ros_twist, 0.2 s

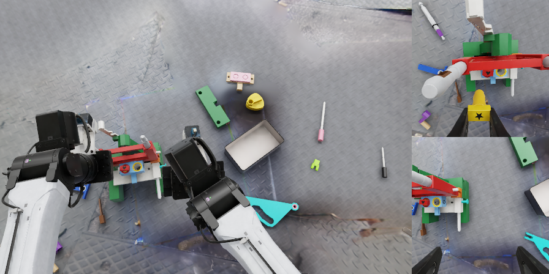R 329 -72 224, 47 10 -88, -14 -97 -18, 88. L 402 124 226, 27 -7 -96, -18 -98 2, 25. Camera 165 -64 875, 34 -10 -93, -29 -96 0

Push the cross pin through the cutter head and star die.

right_twist: {linear: {x: 0.018, y: -0.142, z: -0.018}, angular: {x: 0.09, y: 0.08, z: -0.18}}
right_gripper: {position: 0.089}
left_twist: {linear: {x: 0.020, y: -0.113, z: -0.044}, angular: {x: 0.01, y: -0.01, z: 0.02}}
left_gripper: {position: 0.000}
